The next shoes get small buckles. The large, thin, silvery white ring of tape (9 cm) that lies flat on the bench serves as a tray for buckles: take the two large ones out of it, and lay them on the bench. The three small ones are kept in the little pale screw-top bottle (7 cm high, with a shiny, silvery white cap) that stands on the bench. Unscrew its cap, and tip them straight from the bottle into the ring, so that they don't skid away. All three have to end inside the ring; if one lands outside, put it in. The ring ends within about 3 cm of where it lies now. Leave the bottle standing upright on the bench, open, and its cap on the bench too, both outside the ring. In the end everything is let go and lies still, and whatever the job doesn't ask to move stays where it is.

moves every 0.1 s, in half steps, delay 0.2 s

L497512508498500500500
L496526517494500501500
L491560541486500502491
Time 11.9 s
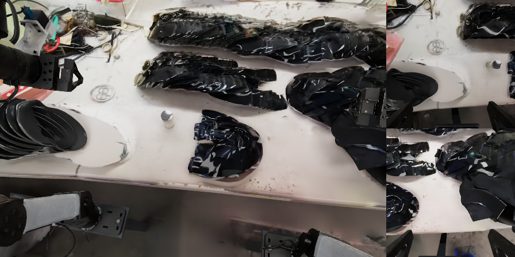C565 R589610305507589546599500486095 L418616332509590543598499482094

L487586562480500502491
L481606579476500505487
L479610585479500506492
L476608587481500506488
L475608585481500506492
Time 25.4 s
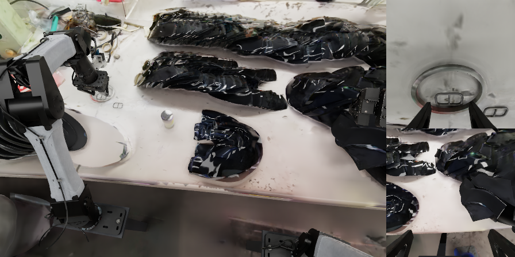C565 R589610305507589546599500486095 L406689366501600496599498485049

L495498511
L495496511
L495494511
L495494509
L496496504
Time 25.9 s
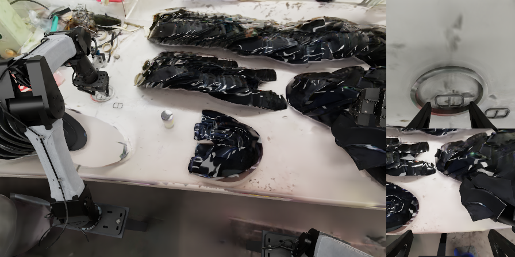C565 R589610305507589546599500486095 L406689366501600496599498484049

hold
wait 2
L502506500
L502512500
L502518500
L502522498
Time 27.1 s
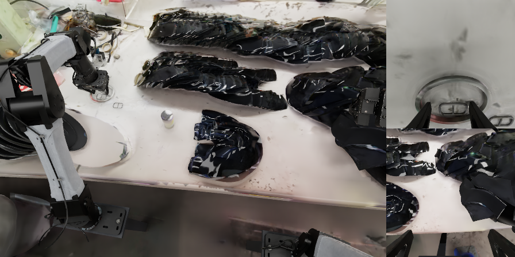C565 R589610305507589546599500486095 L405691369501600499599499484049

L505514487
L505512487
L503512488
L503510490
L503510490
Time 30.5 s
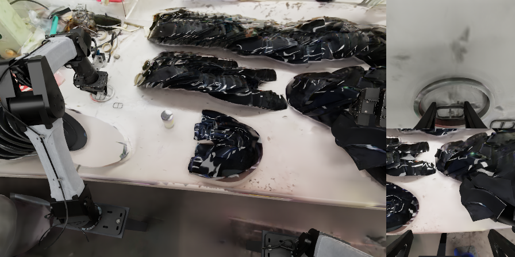C565 R589611305507589546599500486095 L405692368501600499599499484036

L505476489
L505460489
L505446489
L504448498
L501450510
L502456514508500501490
L502458516508500501490
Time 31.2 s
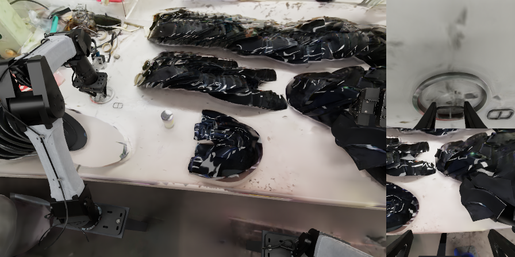C565 R589611305507589546599500486095 L405690365501600494599498484036

L500458518510500501490
L500460518510500501490
L500464516510500501490
L501470512508500501490
L501474508506500501490
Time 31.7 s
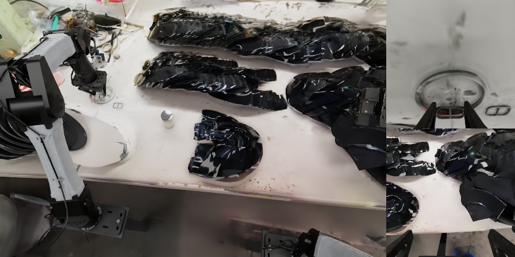C565 R589611305507589546599500486095 L405689366501600494599498484036

L501484508
L500494502
hold
L500504498
L500504498
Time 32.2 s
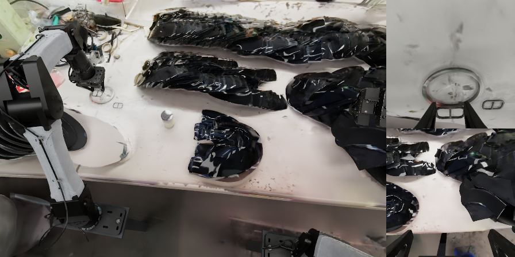C565 R589611305507589546599500485095 L405685367501600498599499484036

L500504498
L500504498
L500504498
L500504498
L500504498
hold
L500504498
R484506504500496500500 L516506482
R471512507498494500500 L534506464
R432530518496486498500 L560504441
R404540525498482498500 L580496439
R383550531498478496493 L584496440508500501490
R383548537500482496493 L578500445510498501490
R382548543502484496492 L553520468508496499490
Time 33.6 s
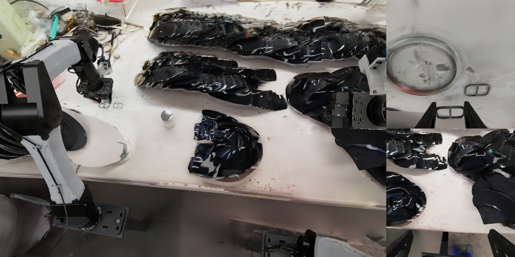C565 R578615306502591542600500496095 L413686356501600493599498483036

R383550547502484498500 L531536487508494499490
R381558552500484498494 L513542507508494499490
R379560552498484498500 L505542509506496499490
R377560552498484498494 L504528514
R375558550500482498500 L501522512
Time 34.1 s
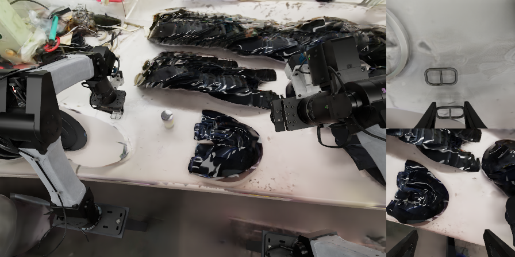C565 R549628312494593538598498519082 L424690347501600496599499483036

R373556550500480498495 L501520506500498500521
R369550551502480500500 L500520502498500500521
R365542555504478502494 L500520498496500500519
R363540556504478502500 L500520498
R363542554502476502494 L500520496
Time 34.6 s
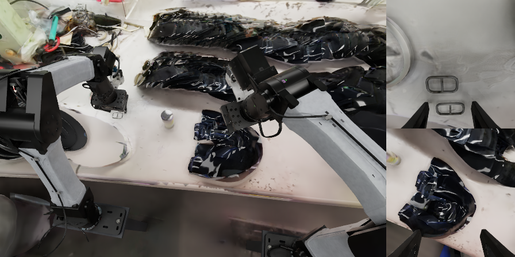C565 R523642319491595529593498536074 L424690349501600499599499484055

R361546552500476502500 L500516496
R362550546498474502495 L500488498
R360552542498472502500 L500468498
R371548535496472500495 L500436498
R384546525494472499500 L500404502
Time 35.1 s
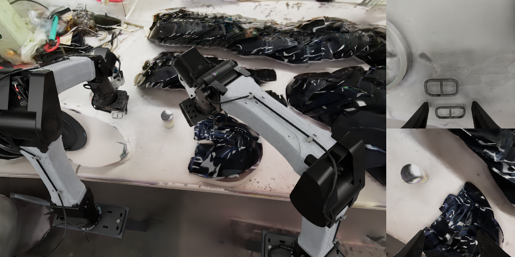C565 R496653328487596527586498551065 L424692348501600498599499484055

R419536513494478497500 L500396504
R450530502494482497500 L500400498
R481520492493488495500 L499426490
R493510491494492497500 L501452488
R497508492496496496500 L499466490
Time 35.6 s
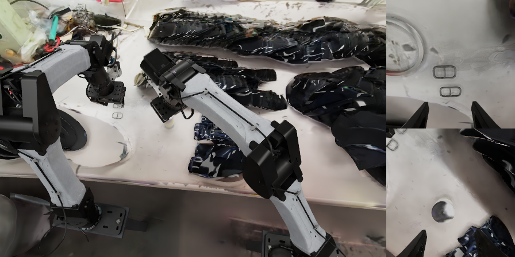C565 R477660335482595524579499561061 L424682350501600497599499484055

R495510492496496496500 L500468498
R495512492496496496500 L500470500
R495512494 L500468504506500499500
R497512494 L501470506508500499500
R497508494 L501478506506500499500
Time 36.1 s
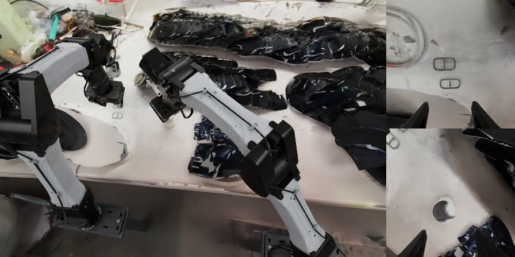C565 R476660334483596523578499563061 L424679348501600494599499484055

R498502496 L500490502
hold
L500504498
L500504500
hold
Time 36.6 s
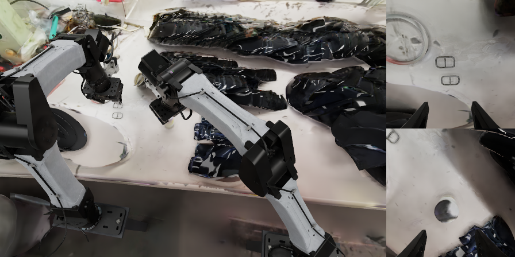C565 R476662333484596521577499564061 L424675349501600498599499484055

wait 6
R490516503
R483534506
R477554511
R475574513
R481574512
R487568511
R493546507
R496530504
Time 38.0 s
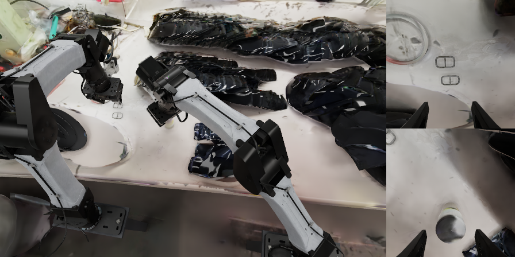C565 R472670335483596521576499565061 L424675349501600498599499484055

R500522502
R500522500
R502522498
R504522498
R504518498
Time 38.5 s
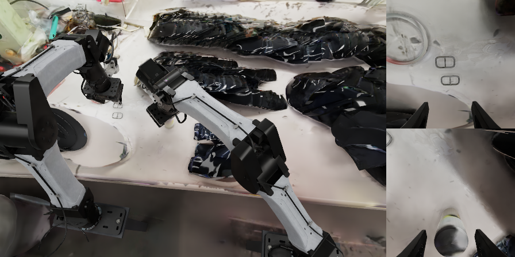C565 R471672336482596522576499565061 L424675348501600497599499484055

R502510498
hold
hold
hold
R500498500500500500460
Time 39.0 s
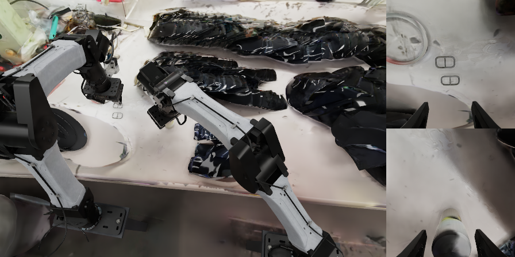C565 R472675336483596521577499564061 L424675348501600497599499484055

R500498500500500500460
R500498500500500500460
R500498500500500500462
R500498500500500500462
R500498500500500500462
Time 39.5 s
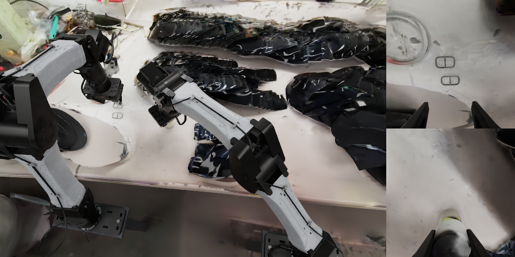C565 R472675336483596521577499564039 L424675348501600497599499484055

R502482498
R506466497
R513442492496510504490 L510496497506506495500
R519422492495522511490 L517492494511512491500
R529406491491546523490 L538480484526530481500
R537384488488564534490 L557464473539546471500
R545370487487580542490 L578446475552560462500
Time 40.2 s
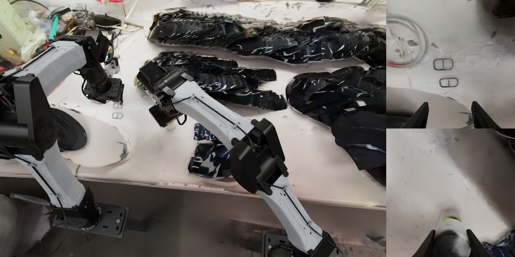C565 R473673334485597518580501560039 L425676348503600499598497482055

R547368493485590548490 L589436486562568457500
R544386495483594548490 L593442490563570455500
R538404496481594548490 L597446487563572455500
R534420496481594548490 L599446485563574455500
R534428494481594550490 L601440485565576452500
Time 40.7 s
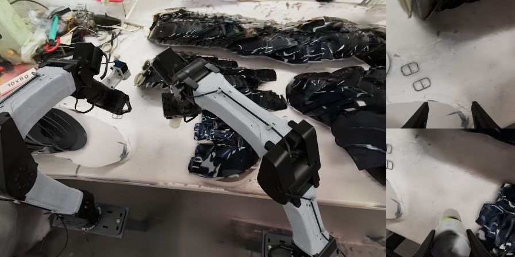C565 R481658330475595517596523514039 L439670342528594519585485449055

R534426496483596550490 L601436483567576452500
R532420500486596552490 L600434479569576450500
R531418505488598552490 L602432475571576450505
R533422506488598552490 L601428471571576450505
R531428507487590548490 L601424469573576448500
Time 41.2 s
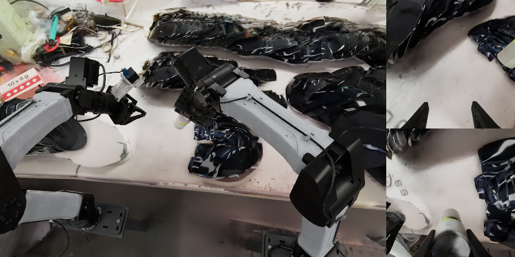C565 R489652325465592520580540456039 L457662339562573528552488415056

R531432509489584546490 L597422465573576448500
R523440509494566537490 L589426464569570450500
R517448510499550528490 L578436463561566455500
R510452513504530522490 L559452467548552464500
R508458513508518513490 L541462471537538472500
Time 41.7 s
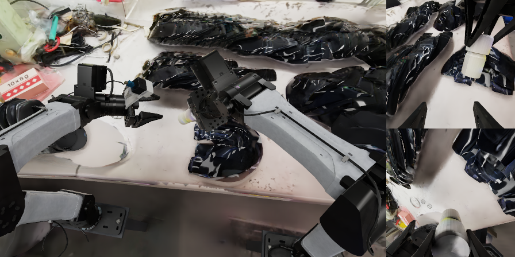C565 R494646324459587529539545420039 L476651334589543517512512402059

R510462513509512509490 L524470477526524479500
R510462513511508507490 L512480481519516486500
R510462513511506507490 L506490483511512491500
R510462513511504507490 L504496485507508493500
R509466511511504505490 L504498485506508495500
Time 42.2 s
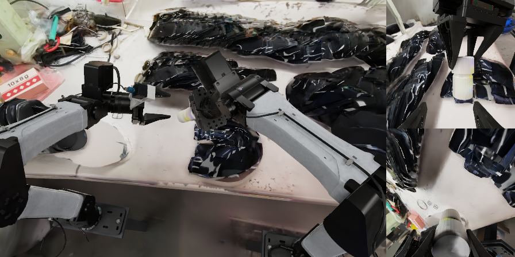C565 R494644324458585531529545416039 L483645332595530507498528404059

R507476507508502503490 L502498486506506495500
R502490504 L503498488504506498500
L501498492
R500506500 L502496496
R500506500
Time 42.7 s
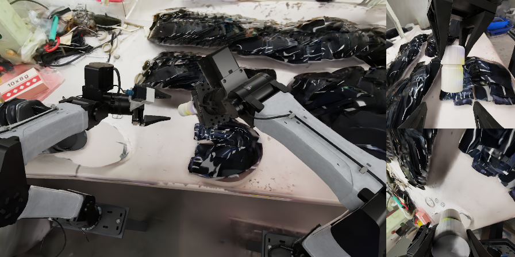C565 R495639326456582536526550418039 L483645330596528505496530405059

R500506500
R500506500
R500506500
R500506500
R500504500
R500504500
hold
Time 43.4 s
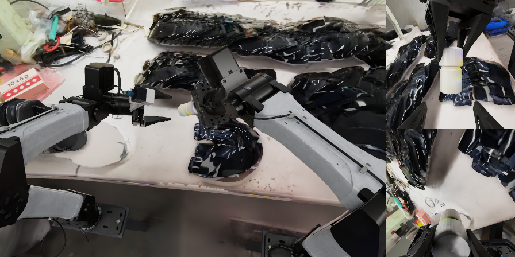C565 R495639326456582536526550418039 L484645330596528504495531405059

hold
L520494498
L540488494
L558496498
L561506507502492500500
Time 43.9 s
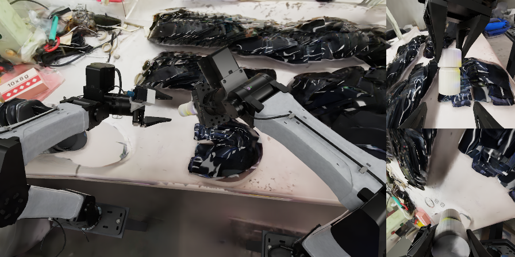C565 R495639326456582536526550418039 L485644328596527502493530405059

L552516518500490500500
L545522525498488502500
L525522527498488502500
L513514525500488502500
L503510524500488500500
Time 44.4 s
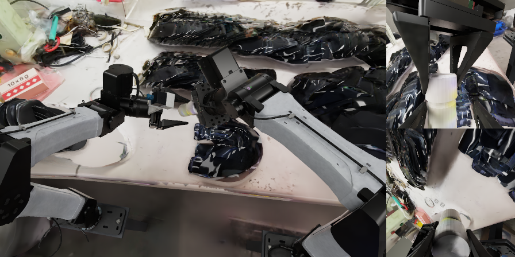C565 R495639326456582536527550418039 L497644326596527499491531405059

L500510520500490502500
L500514516498492502500
L500516514498494502500
L499514510
L499510506
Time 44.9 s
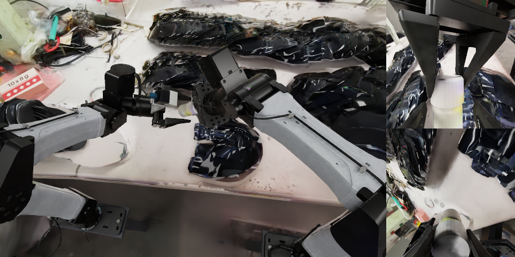C565 R495640326456583536527550418039 L498644328596527502494531405059

L498504504
hold
hold
hold
hold
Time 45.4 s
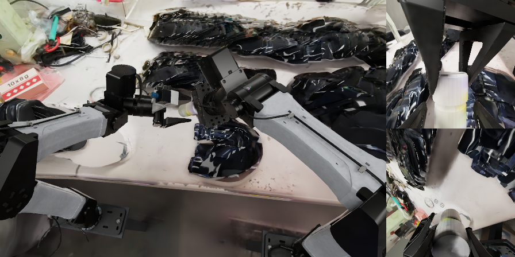C565 R495640326456583536527550418039 L498646329596527504495531405059

hold
L500500498500500500460
L500500498500500500460
L500500498500500500460
L500500498500500500463
L500500498500500500463
L500500498500500500463
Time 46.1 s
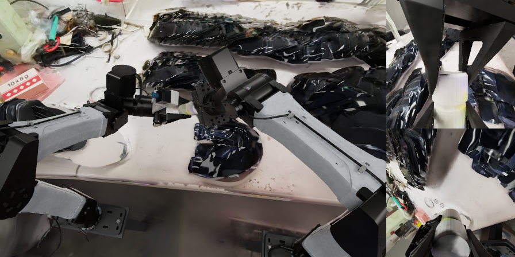C565 R495640326456583536527550418039 L498646329596527504495531405037

R500500500517482494490
R500500500535464488490
R500496500562436479490
R500488502581418473490 L502490500
R500486502595406465490 L502488500
R498484504600400463490 L502486500
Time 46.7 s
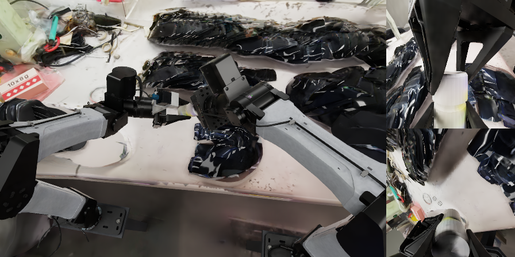C565 R495641325453578540542561432039 L497647329596529505496530405037

R498482504603398464490 L502486502
R500482504603398464490 L502486504
R500480502605398464490 L502486504506502497490
R502480500607398464490 L502486502506502497490
R504480500607400466490 L502486502506502497490
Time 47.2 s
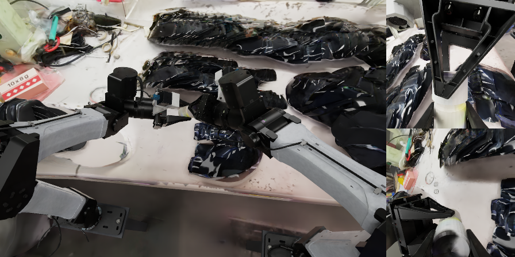C565 R495642325437562547573568509039 L497648328596529504495529404037

R506482497605400466490 L502488500
R504486496603402468490 L502490498
R501494494599404469490 L502494496
R499498494593408469490 L500496496
R501498494589412470490 L500496496
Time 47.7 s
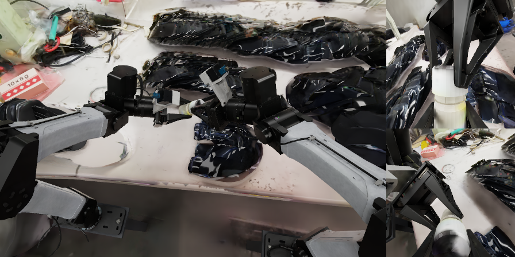C565 R497639325420549535552526581039 L498647329596529505496530405037

R503498494585416472490 L501496494
R505498493583418473490 L501496494
R507500493580420475490 L501498492
R509502493578422475490 L501500494
R509502491570430478490 L501500492
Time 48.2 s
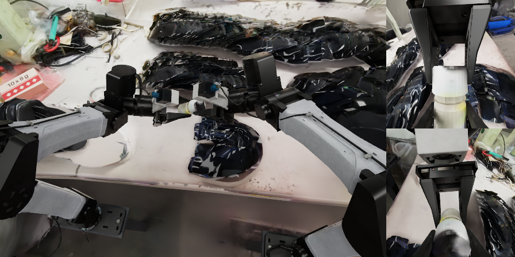C565 R496639325414549515502473596039 L497646330596528506497531405037

R511502491564436479490 L503502490
R515498490545456485490 L501502490
R519494492527474491490 L501502492
R525486491514488496490 L501504494
R533480492504494498490 L502506496
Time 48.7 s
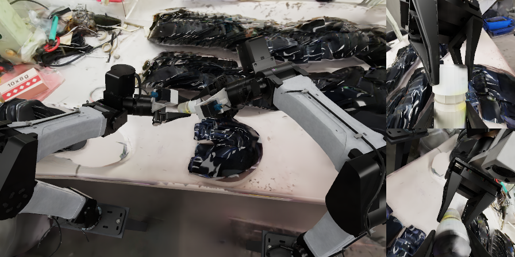C565 R497638325417556502462442572039 L497645330596527505496532405037

R537470492
R542464493 L498504502
R536470496 L498504502
R528478499502506496490 L498504502
R518482498502504496490 L496504504
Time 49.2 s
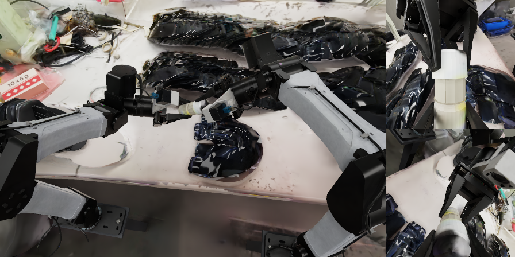C565 R500636323417556498458440568039 L498646329596528504495531405037

R505482491 L497506506
R501482488 L497508508498494502490
R498480486 L497508508498494502490
R498482486 L497508510498494502490
R497482488 L497508510498494502490
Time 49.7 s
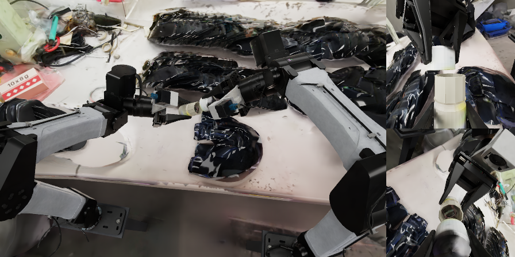C565 R504636325418558501459440569039 L498645328596527502493532405037

R497484490 L497508510498494502490
R495490494 L499508508498494502490
R498498496 L499508506
L499506506
L498504504
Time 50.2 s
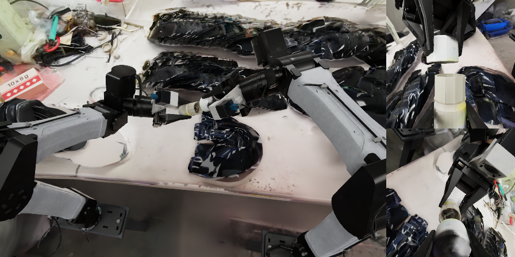C565 R504633324418558501458440568039 L498645328596527503494532405037

L500504502
hold
hold
hold
hold
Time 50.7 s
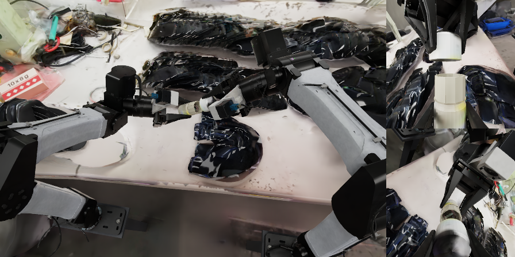C565 R504633324418558501458440568039 L498645329596527505496531405037

L489504511498494502490
L476506523496486504490
R492510501494510499490 L445512548493464511490
R488520499489520495490 L415516572492446515490
R474540499479544488490 L392518582488428517490
R466552504470564481490 L385520585486420520490
R461560514465580478490 L380530578480414518490
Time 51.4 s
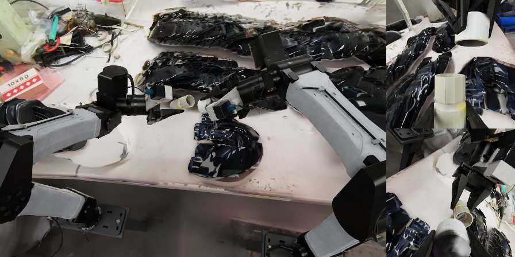C565 R503634323418557501460442571039 L491648335594531517507529405037

R461562529465590476490 L375538574478410519490
R466566538463598476490 L374546564474406515490
R470566540463602474490 L371546557473404513490
R472568539463604474490 L371546549473402507490
R474580537461604472490 L368546543474400505490
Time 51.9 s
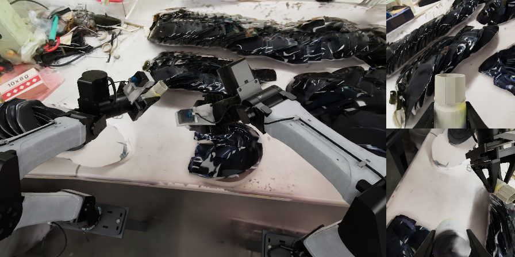C565 R492646317432572515488469594039 L466656351566547559555522420037

R474588537461602472490 L369548535474400501490
R474582537465602472490 L368550527476400499490
R473586531467596474490 L369556519475398495490
R473594525469590475490 L370566510473398491490
R474608517471584475490 L371568502475398489490
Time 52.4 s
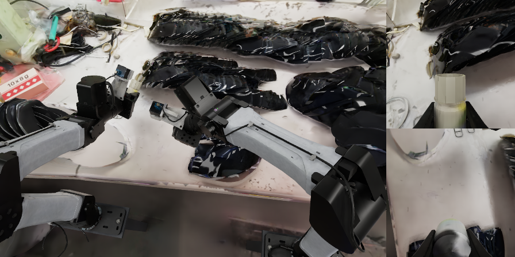C565 R482660317457587524536493593039 L443665358525559577590514459037

R475616513473578475490 L373562500478398486490
R487602511482560480490 L388546502484408486490
R498584514490542485490 L402530505490416487490
R512556517499528490490 L426516504495436492490
R509538523505518493490 L444510502497452494490
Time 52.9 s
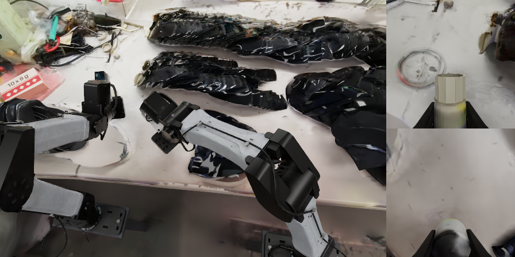C565 R473679316477596518570503572039 L420681356488572568599504514037

R507526523509510495490 L462504500498470498490
R506524521509506493490 L472498501498480502490
R508526519507506493490 L480494504500488504490
R510526517507504491490 L483494506500490504490
R510526517507504491490 L485494506498492504490
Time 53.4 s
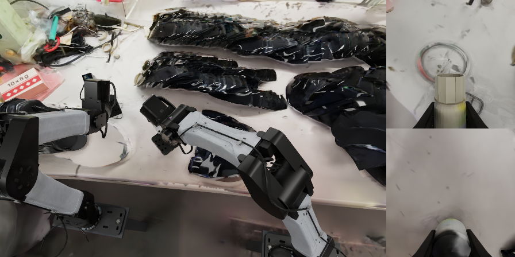C565 R473682316479596518575504566039 L414684355477574563594500535037

R510526517507504491490 L485494506499494506490
R508524513505504493490 L487494506498496504490
R505514509504502496490 L490498501
R503504506 L494500499
hold
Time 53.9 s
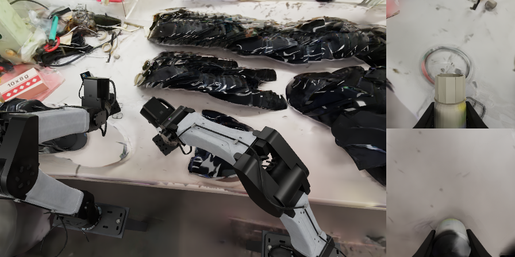C565 R474685317482596520576501565039 L412683356474574562592501538037

hold
hold
hold
R500500498500500500520 L500502502494500497490
R500500498500500500520 L500502502485500494490
R500500500500500500519 L502506502474500487490
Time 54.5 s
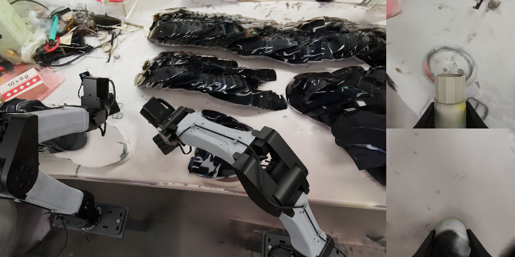C565 R474685318483596521576499565039 L411683355473574561592502539037

L506512497466502482490
L509520487457504479490
L512526479453504475490
L515526472449504474490
L517524470449504474490
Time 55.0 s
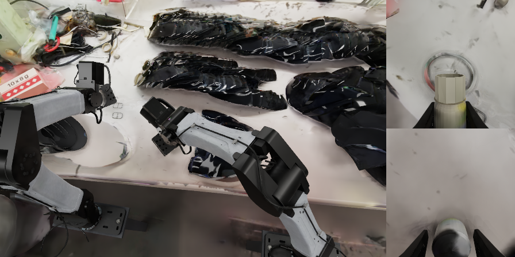C565 R474685318483596521576499565058 L409681359476583550592502540037

R504492498 L517518468449504474490
R506482495 L518514464447504472490
R509462489 L516508462447504472490
R514440484 L518506462445504472490
R516418480 L517502458445504472490
